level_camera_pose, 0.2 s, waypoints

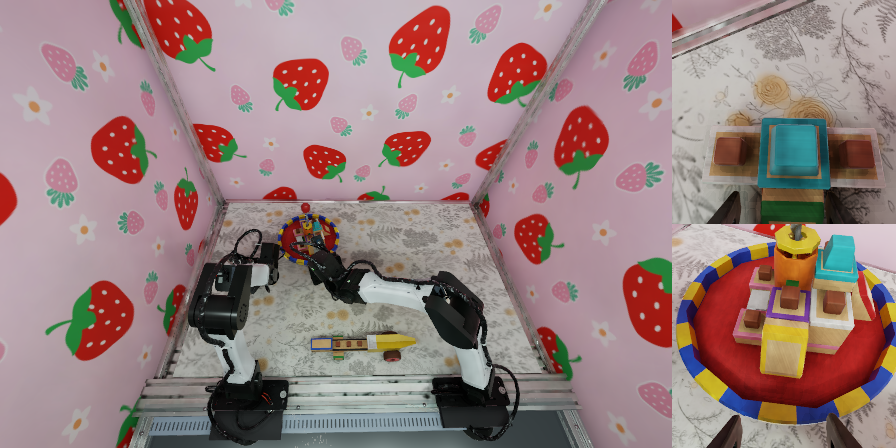R -44 774 479, -33 54 77, 91 -5 42, 49. L -308 880 468, -64 69 34, 48 1 88, 50. Camera 904, 1 78 63, 100 -2 0
R489694370467554577591495542049 L423720367436569534548501588050

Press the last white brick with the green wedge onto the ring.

R489694370467554578591495542050 L423722368439571535550500587051
